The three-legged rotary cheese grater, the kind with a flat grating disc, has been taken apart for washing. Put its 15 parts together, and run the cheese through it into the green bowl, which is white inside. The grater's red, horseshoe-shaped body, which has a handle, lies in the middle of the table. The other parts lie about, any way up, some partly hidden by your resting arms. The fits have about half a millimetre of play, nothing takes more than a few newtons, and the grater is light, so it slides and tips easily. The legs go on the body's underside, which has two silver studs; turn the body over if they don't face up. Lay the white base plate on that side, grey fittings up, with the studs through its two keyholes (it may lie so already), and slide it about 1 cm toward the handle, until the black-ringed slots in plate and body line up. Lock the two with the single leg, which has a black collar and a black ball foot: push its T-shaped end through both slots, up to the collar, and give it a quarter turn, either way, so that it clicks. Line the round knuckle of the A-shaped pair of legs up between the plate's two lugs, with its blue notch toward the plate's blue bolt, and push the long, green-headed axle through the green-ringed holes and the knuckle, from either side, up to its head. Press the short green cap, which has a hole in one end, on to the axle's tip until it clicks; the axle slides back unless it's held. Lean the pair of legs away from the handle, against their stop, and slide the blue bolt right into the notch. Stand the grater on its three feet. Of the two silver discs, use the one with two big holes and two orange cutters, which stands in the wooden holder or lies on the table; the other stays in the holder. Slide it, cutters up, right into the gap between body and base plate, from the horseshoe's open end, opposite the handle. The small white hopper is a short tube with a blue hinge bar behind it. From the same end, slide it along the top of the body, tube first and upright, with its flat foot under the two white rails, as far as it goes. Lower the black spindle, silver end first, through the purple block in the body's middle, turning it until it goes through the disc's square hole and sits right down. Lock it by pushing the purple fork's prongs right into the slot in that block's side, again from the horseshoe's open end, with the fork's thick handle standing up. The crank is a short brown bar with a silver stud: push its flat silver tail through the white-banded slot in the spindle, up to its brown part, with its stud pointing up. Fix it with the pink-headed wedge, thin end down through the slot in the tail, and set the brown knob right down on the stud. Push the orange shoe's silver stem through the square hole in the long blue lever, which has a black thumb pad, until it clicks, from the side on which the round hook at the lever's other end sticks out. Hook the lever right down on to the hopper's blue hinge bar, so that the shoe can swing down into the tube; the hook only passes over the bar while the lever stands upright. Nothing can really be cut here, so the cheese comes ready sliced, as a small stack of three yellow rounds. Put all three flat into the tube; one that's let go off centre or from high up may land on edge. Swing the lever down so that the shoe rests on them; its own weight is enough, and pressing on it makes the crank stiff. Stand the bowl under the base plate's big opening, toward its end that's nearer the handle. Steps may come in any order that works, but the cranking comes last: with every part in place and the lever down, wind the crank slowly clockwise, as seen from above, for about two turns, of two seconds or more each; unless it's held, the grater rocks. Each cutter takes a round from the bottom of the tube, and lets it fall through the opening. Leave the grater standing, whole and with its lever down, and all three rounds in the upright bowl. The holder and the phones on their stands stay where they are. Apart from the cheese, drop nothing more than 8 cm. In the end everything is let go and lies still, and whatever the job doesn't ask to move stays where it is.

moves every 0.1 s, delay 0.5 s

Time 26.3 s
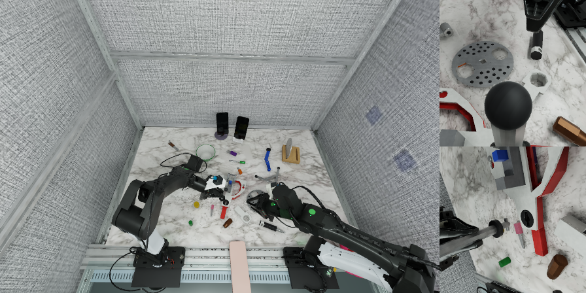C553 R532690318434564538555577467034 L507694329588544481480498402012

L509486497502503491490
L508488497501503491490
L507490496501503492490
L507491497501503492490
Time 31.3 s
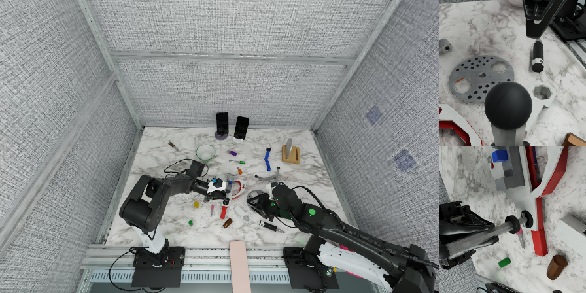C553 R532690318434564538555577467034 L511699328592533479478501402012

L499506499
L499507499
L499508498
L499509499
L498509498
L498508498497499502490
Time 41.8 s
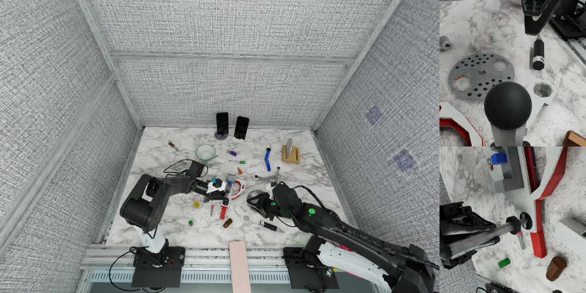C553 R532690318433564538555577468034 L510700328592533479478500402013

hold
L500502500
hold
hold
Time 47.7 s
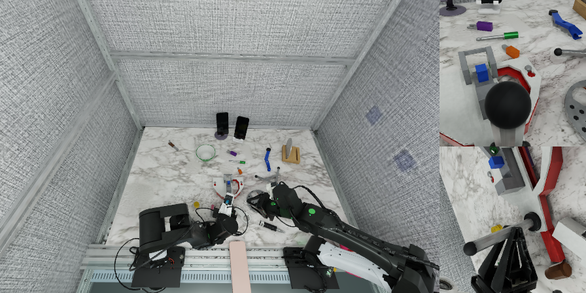C553 R532690318433564538556577468034 L513705329525531592596500473012

L491502500500497501490
L492502499
L494502499
L496502499
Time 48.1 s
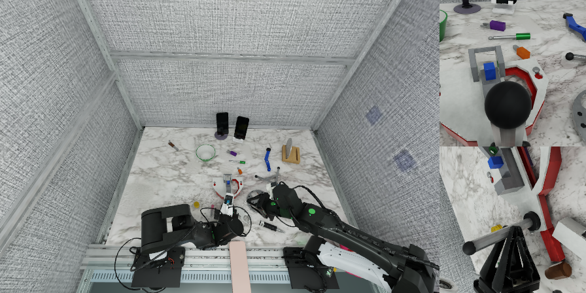C553 R532690318433564538556577468034 L512705329521531593598498478013

L498502499
L499502499
L499502499
L500502499
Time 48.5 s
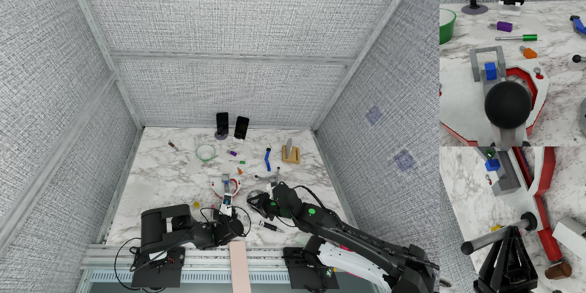C553 R532690318433564538556577468034 L511705329518530594598498481013

hold
L501502499
hold
hold
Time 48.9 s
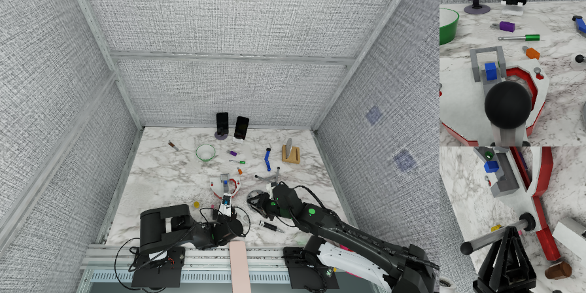C553 R532690318433564538556577468034 L510705329518530594598498482013

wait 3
L500501500500493500490
L499501500500486500490
L499500501500481500490
L498501501500480499490
L497501501500486498490
L497501501500492497490
L498501500500496497490
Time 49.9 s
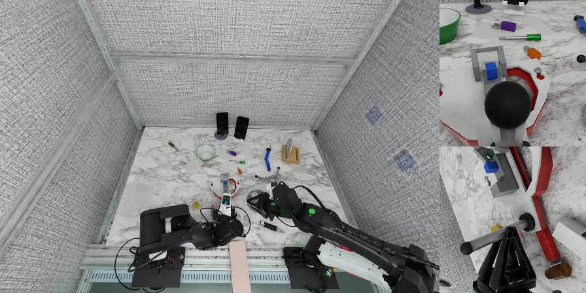C553 R532690318433564538556577468034 L510705329513531594599499486013

hold
hold
L503501501
L503501501
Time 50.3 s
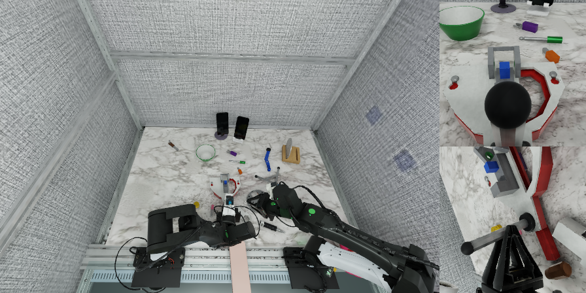C553 R532690318433564538556577468034 L510705329499531595600499502013

L503501500
L503501500
L503501500
L503501500
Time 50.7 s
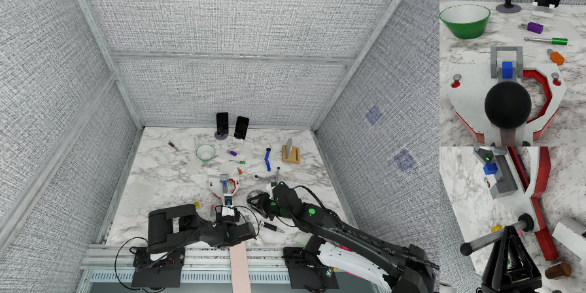C553 R532690318433564538556577468034 L509705329497530595600499503013

L503501500
L503501500
R506501503502498497519 L501501500500500500514
R512502506504496493519 L500500500500500500514
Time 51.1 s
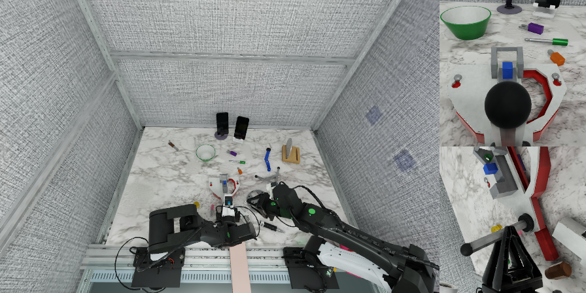C553 R532690318433564538556577468034 L509705329497530595600499504013

R522503511507492487511 L500500500500500500512
R527502513509489484500 L503493501501500496500
R530499514511485481500 L504490501502500494500
R530500514511483480500 L505489502502500494500
R530502512511481479500 L505488501503500494500
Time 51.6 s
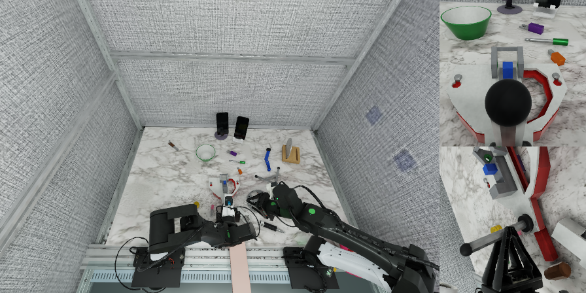C553 R534691319435565539557576468052 L508707328496531595600503504025

R530503512511480478500 L505487501503500494500
R530502512511480478500 L505487500502500495500
R531501513511480478500 L504487499502499496500
R531501514511481478500 L503488498502499497500
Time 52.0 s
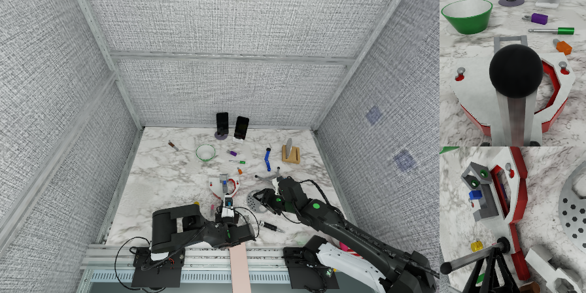C553 R544692326444572542571567479052 L508708328496532595600505503025

R531501514511481478500 L503489499502499497500
R532501515511481477500 L504487499502499496500
R533500516512482477500 L504487498502500497500
R534500518512482477500 L505486497502500497500
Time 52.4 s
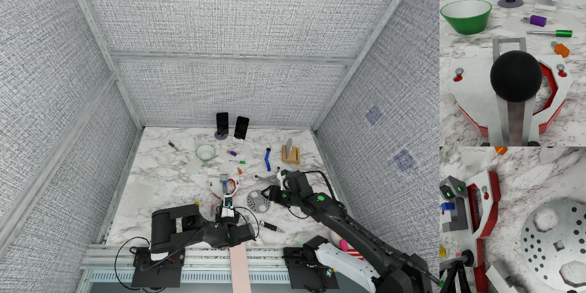C553 R555694331455578543585552496052 L508707328496532595600502503025

R534500518512482477500 L505486497503500497500
R534500520512482477500 L505487497503499497500
R531498521512483478500 L505486498503499496500
R522496518510486483500 L505486499503499497500
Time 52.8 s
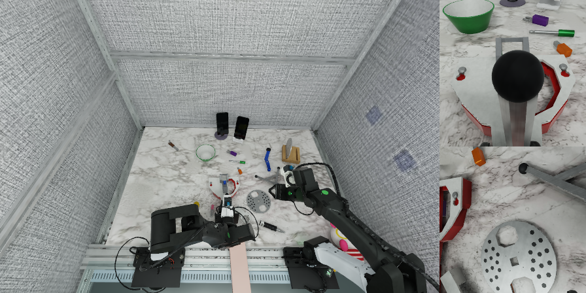C553 R565695336464581546593533514052 L507707328496532595600502504025

R512494513507490490500 L504486499503499497500
R504493509505494495500 L505485498503499497500
R502493508504497497500 L505485498503500497500
R501494507503498499500 L505485498503500496500
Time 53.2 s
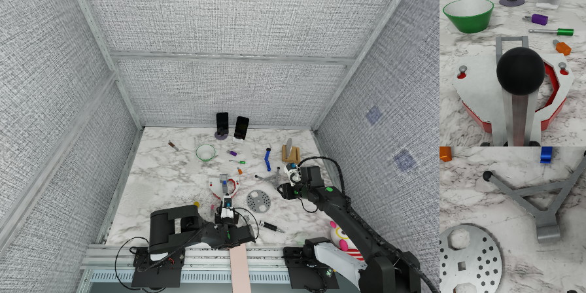C553 R576697341475583550595511529052 L508707327496532594600502504025

R501494506 L505485498503499496500
R500494506 L504485497503499497500
R500495505 L504486497503499497500
R499496504 L504485498504499497500
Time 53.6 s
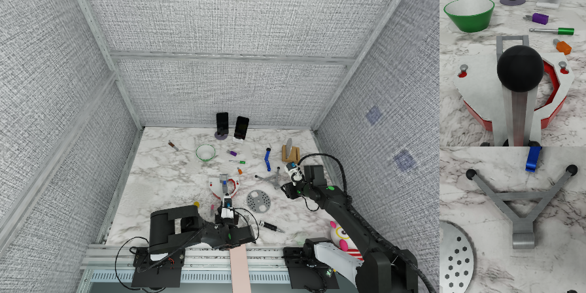C553 R579697343478583552593501537052 L507707326496533594600503504025

R499498502 L504485498504499497500
L505484498504500497500
L505483496504500497500
L505481495504499497500
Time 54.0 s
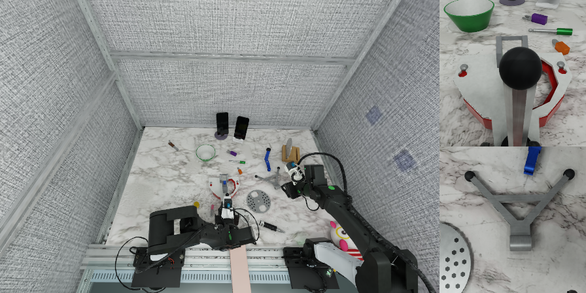C553 R579696344479582553593500538052 L508706326496533594600502504025

L504480493504499497500
L504479493504499496500
L501480493505499497500
L501480494505499498500
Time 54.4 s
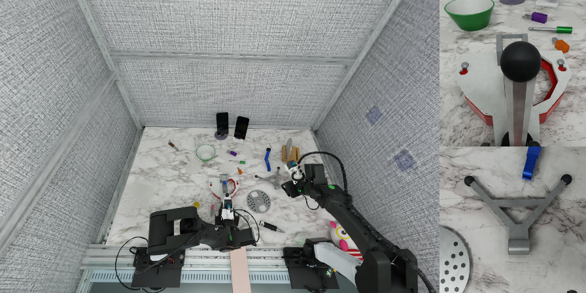C553 R579696344478582553593500538052 L508706325496533594600503503025

L502481496505499498500
L502481496505499498500
L502481495505499498500
L502480493505499497500
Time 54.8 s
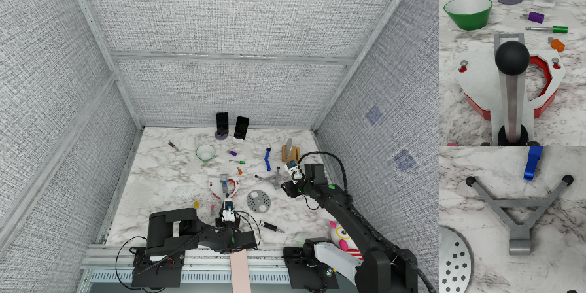C553 R579696344478582553592500538052 L508705322497534594600502503025

L502480493505499497500
L501483496505499498500
L501485498505499499500
L501486500504500499500
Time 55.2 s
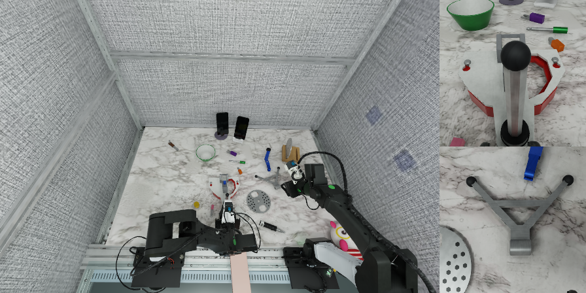C553 R579696344478582553592500538052 L508704320496534594600502503025

L503486500504500499500
L503487500504500499500
L503487500505500499500
L503488500504500499500
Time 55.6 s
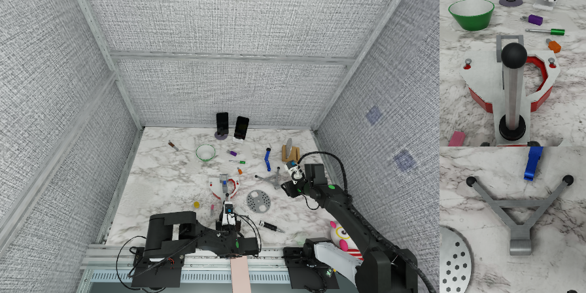C553 R579696344478582553592500538052 L508702318496534594600500504025

L502491501503500499500
L501494501
L500497501
hold
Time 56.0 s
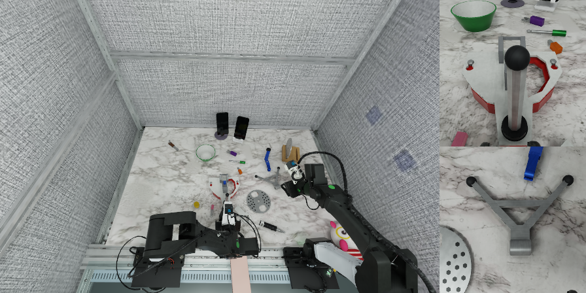C553 R579696344478582553592500538052 L509701318496533594600500504025

hold
hold
hold
R498509504
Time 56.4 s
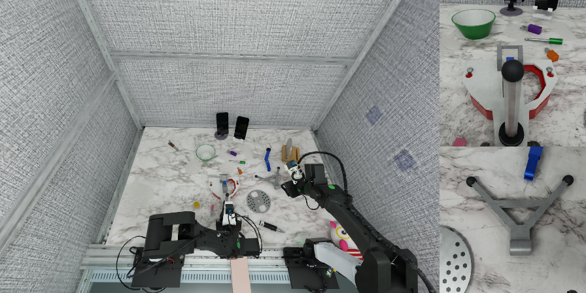C553 R579696344478582553592500538052 L509699319496530595600499504025

R496517508
R494528513
R494537515
R494541515
R494536516
R496525514
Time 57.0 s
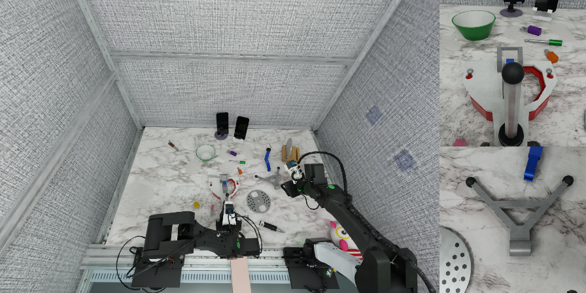C553 R579697346478582553592500538052 L509699319496530595600499504025

R496519513503501499500
R497517511503501499500
R497519507
R498516503
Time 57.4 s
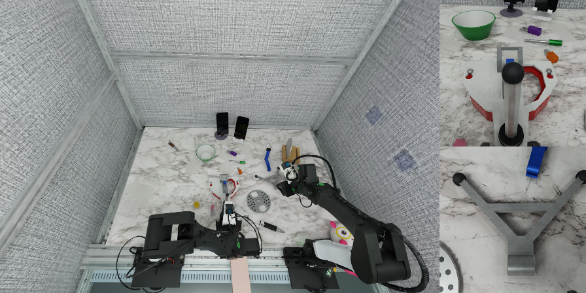C553 R577709350477583550592502539052 L509699319496530595600499504025

R499514500
R498513499
R498515498
R498517497
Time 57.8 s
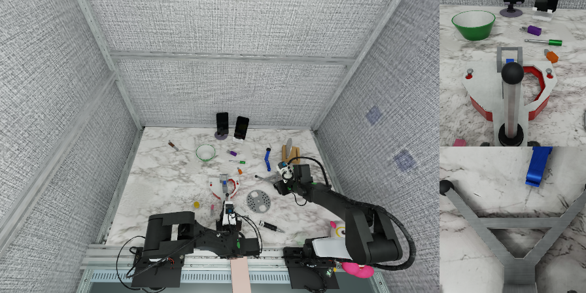C553 R576714354477582552592501539052 L509699319496530595600499504025

R499517497
R499515497
R499512495
R499509494
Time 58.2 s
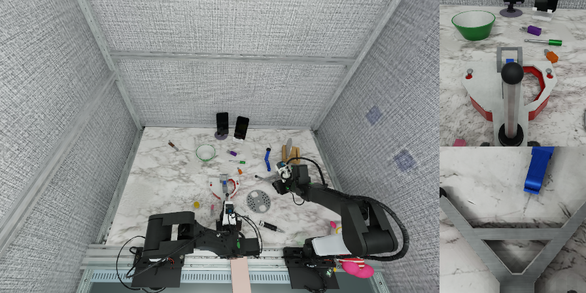C553 R576716356477581554592501539052 L509699319496530595600499504025

R500508493
R500508492
R500509492
R500509491
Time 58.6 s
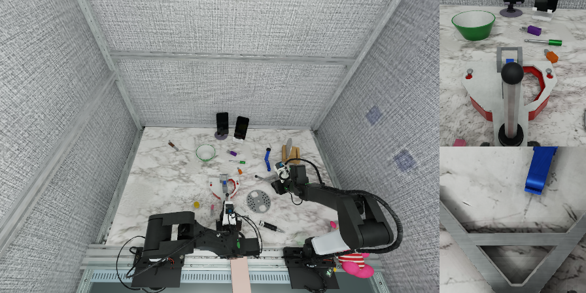C553 R575719358477581554592501539052 L509699319496530595600499504025

R500507493
R500504496
hold
hold
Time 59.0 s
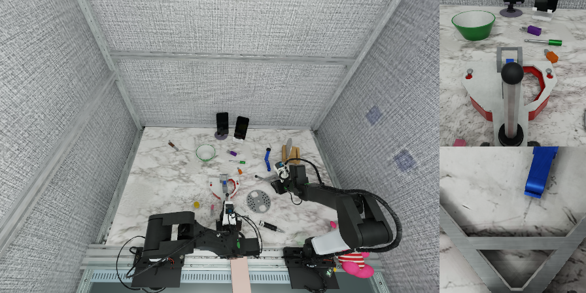C553 R575719358477581554592500539052 L509699319496530595600499504025

hold
hold
R500501500500500500460
R500501500500500500460
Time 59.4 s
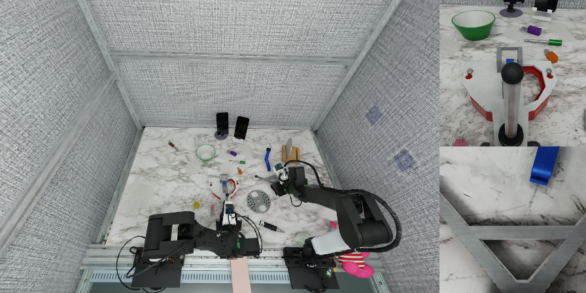C553 R575721356478582553592500538052 L509699319496530595600499504025

R500500500500500500466
R500500499500500500474
R500500499500500500473
R500500500500500500473
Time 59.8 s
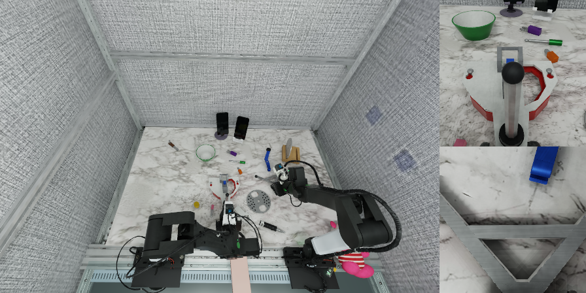C553 R575721356478582553592500538035 L509699319496530595600499504025

hold
hold
hold
hold
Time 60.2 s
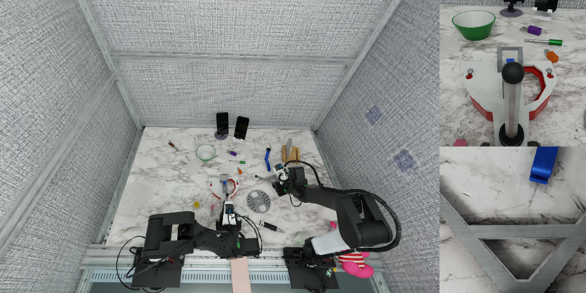C553 R575721356478582553592500538028 L509699318496530595600499504025

R501494499 L500500498
R501488499 L500499496
R500479499 L497481499500502500500
R499470500499500501490 L496463502501504499500
R494465504499499503490 L494451505501505499500
R489464507500499506490 L495450508502506500500
R489474505499499506490 L497470507501505503500
R484478501497498508490 L497480508501504505500
R479476501496498510490 L499482507501505505500
R473471503496497513490 L499478509501506503500
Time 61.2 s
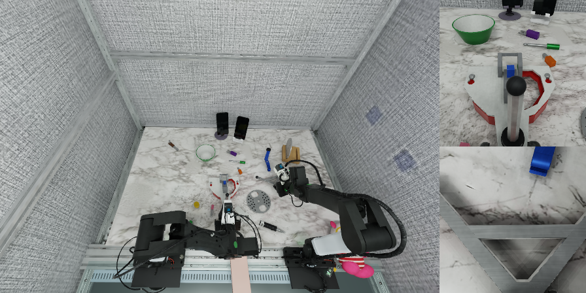C553 R575716355479583551593501538028 L508689318500530595600496501025

R470468505496497515490 L498472510501506501500
R468469503494497517490 L498466513502508500500
R466471501493496518490 L498463515502511500500
R473478500493497515490 L500471512502510500500
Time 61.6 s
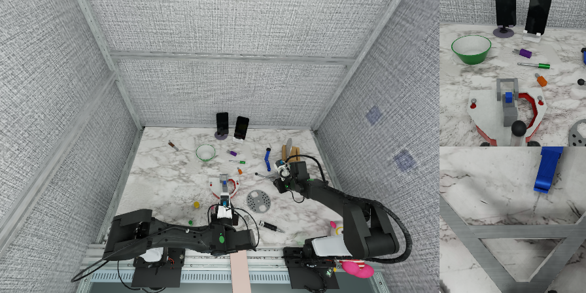C553 R572712355475584547592506538028 L505680320504529596600497496025

R470479499492496516490 L502469513502512500500
R466477499491496517490 L503468516502514500500
R468477500493496516490 L502474515502513500500
R463473501492496519490 L502473514503515498500
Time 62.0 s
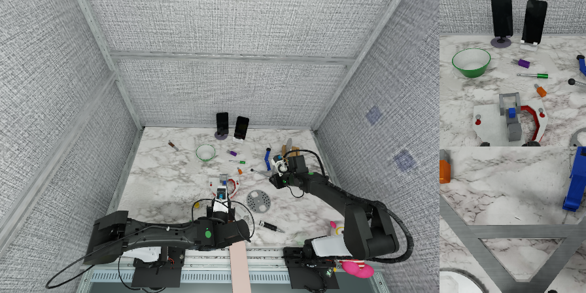C553 R564704356464583543590519539028 L501670324510528596600497491025

R459471500490496521490 L505475513503517498500
R465474500492496519490 L506481511503514498500
R461472500491495521490 L507480511503514497500
R459472499490495523490 L508482511503515497500
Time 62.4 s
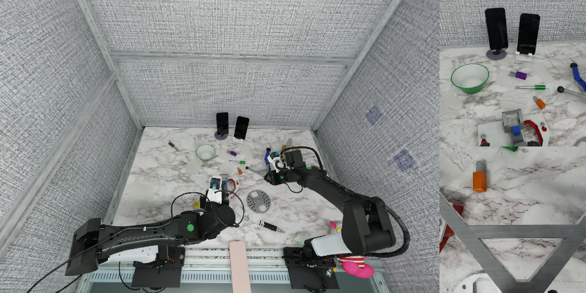C553 R556701356453581535586533538028 L497661329518526595598497483025

R465474500492496519490 L508484509503513496500
R461472499491495521490 L506483510504514495500
R458468501491495523490 L507482510505515494500
R464471503494495520490 L508483508504513494500
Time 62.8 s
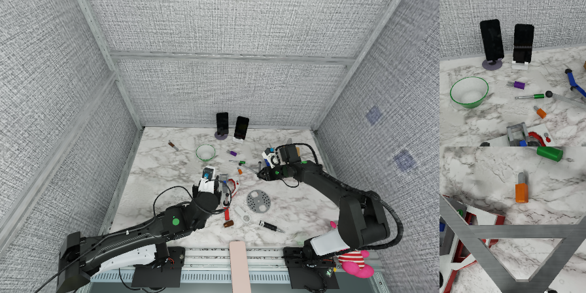C553 R547696356441576527580549536028 L494656333527525593596498473025

R461470503494495522490 L508482508505513493500
R458468503493495524490 L508482509506515493500
R455467505492494525490 L503485514507516492500
R456466505493494525490 L502485516508517492500
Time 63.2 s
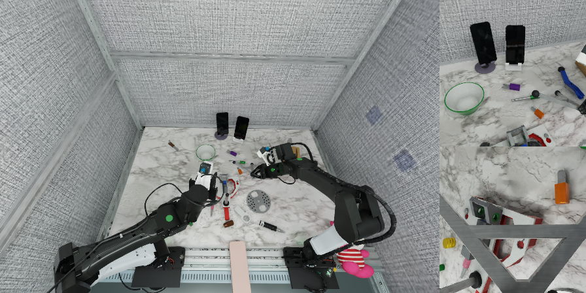C553 R537693355430569517570564530028 L492655337534527590594499465025

R463467505495495523490 L506487514508520492500
R468467504496495521490 L508487513509522492500
R471469504497495520490 L509490512510521492500
R473472503498495518490 L509493511511521493500
